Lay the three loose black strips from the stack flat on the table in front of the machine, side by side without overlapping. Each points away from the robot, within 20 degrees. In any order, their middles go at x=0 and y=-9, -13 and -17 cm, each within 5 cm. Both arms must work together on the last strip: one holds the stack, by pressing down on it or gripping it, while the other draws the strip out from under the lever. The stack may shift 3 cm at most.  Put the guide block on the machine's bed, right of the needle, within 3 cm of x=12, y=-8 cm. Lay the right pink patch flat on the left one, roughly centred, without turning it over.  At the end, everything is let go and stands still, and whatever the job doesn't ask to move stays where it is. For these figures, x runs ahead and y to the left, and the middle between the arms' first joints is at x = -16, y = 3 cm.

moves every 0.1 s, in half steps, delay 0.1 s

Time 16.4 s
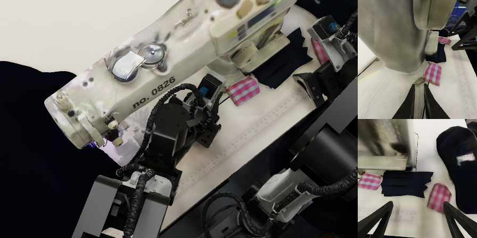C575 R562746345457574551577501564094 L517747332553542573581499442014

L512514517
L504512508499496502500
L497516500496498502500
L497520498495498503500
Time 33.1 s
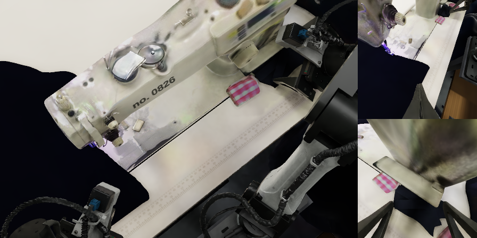C575 R548747348432566531535492593093 L470735275533569565591496458000

L523456493525526494500
L523456493525524494500
L524462496522522494500
L524468498518520496500
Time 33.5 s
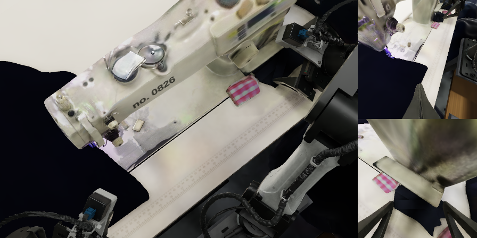C575 R548747348432566531535492593093 L470732274537564567589497454000

L524474498515518497500
L522474502515514497500
L520476500514512495500
L519476502512512497500
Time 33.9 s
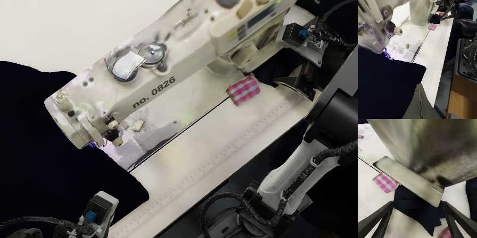C575 R548747348432566531535492593093 L471731273540562567587498451000

L514480501510510497500
L512484501507508498500
L507490501506504499500
L506496499
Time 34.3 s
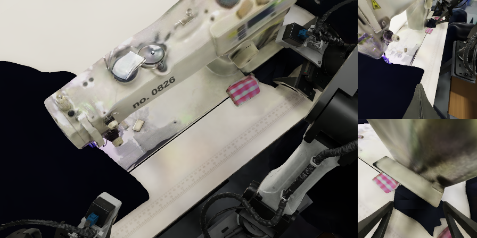C575 R548747348432566531535492593093 L472728274543559568585499447000

hold
hold
L498504499
L498504499
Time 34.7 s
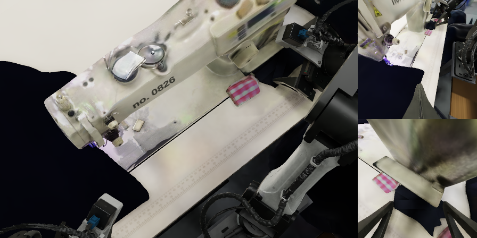C575 R548747348432566531535492593093 L472727274543558569585501447000

L500504500
L500504500
L498504499
L500504500
L500504500
L498504499
L500504500
L500504500
L500504500
L498504499
L497504500
R500510497497500500500 L498504499
R497516495495500503500
R496524492492500504500
R496526492491500505500
R496524492492500504500
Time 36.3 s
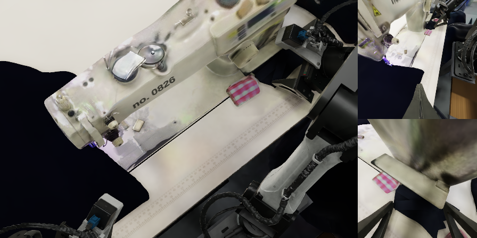C575 R548749347430566529535495594093 L473727274543558569585500447000

R496520492492500504500
R498514496
R498514496
R498512496
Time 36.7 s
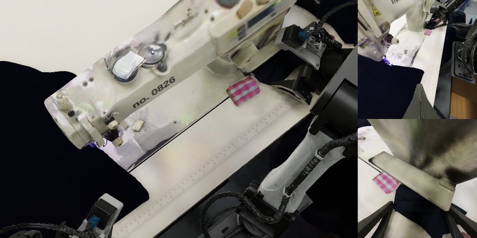C575 R548751347429565527535499594093 L473727274543558569585500447000

R498512496
R498512496498500499473
R498512496498500499473
R500512497500500497486
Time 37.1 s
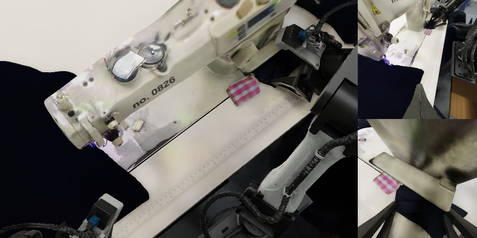C575 R547751347429565527535500594080 L473728274543558569585500447000

R501512496500500497488
R501512496500500497488
R501512496500500497488
R505484504509500492490
R511456511518500484490
R511458511518500484490
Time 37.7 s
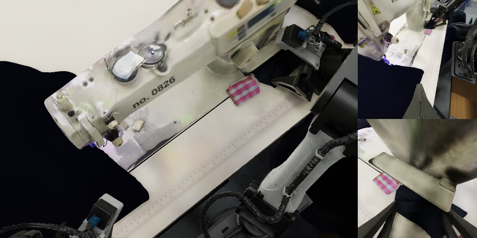C575 R547751347429565527535499594079 L473728274543558569585500447000

R510460510517500485490
R506468505511500493490
R501474498505500497490
R501476498505500497490
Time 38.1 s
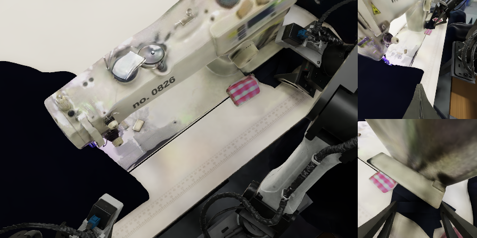C575 R549749348432567531535492593079 L473728274543558569585500447000

R501476498
R500476497
R500482497
R498490493
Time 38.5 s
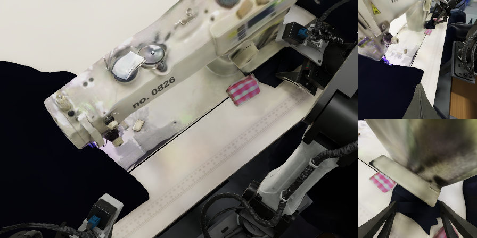C575 R549746349434567533534489593079 L473728274543558569585500447000

R496498492
R496500492
R498500496
hold
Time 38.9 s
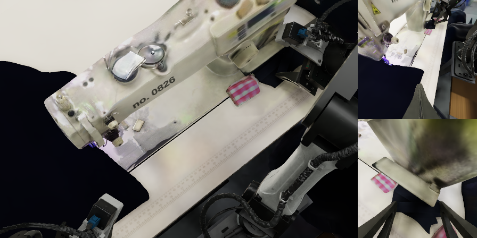C575 R549746348434567532534489593079 L473728274543558569585500447000

hold
hold
hold
hold
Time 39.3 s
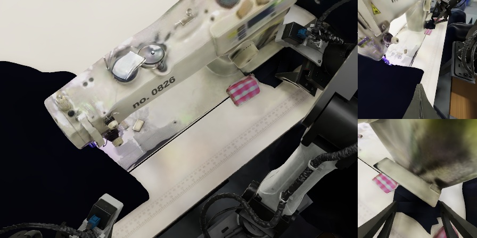C575 R549746348433567532534490593079 L473728274543558569585500447000

R505494487
R514490473
R509484446492504497490
R505482425485510493490
R498482422483510492490
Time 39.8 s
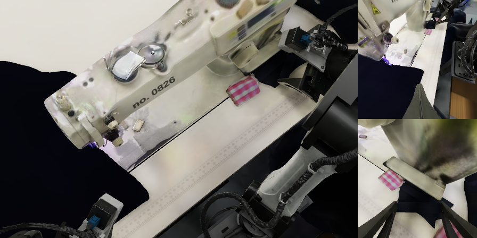C575 R549744343434568532536491593079 L473728274543558569585500447000

R486488421481508488490
R477496419477506487490
R469500413474506485490
R482500435479506488490
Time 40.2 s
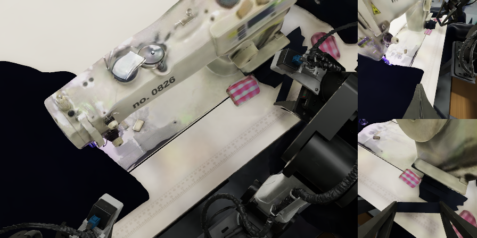C575 R545741329440575528537496593079 L473728274543558569585500447000

R474502439481496485490
R461506439482486481490
R457506441484482482490
R454506449486472479490
